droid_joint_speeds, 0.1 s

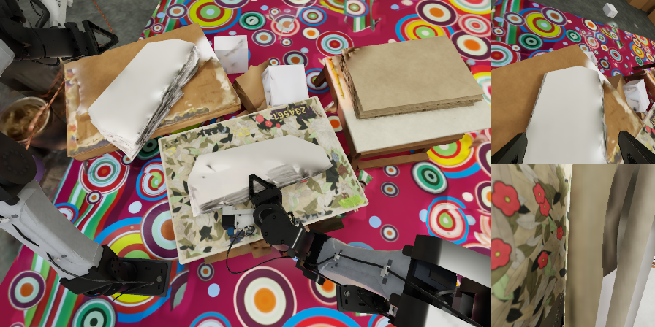R joints 66 104 26 55 34 -75, 244 10 63, 82 47 -32, 29 14 95, 23. L joints 22 125 113 -38 42 8, 553 412 187, 69 -44 -57, -22 -88 42, 88. Camera 91 11 614, 34 4 -94, 7 -100 -2

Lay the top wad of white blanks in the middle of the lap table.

[-0.10, -0.34, 0.31, -1.16, -0.23, 0.10, 0.56, 0.00, 0.00, 0.00, 0.00, 0.00, 0.00, 0.05]
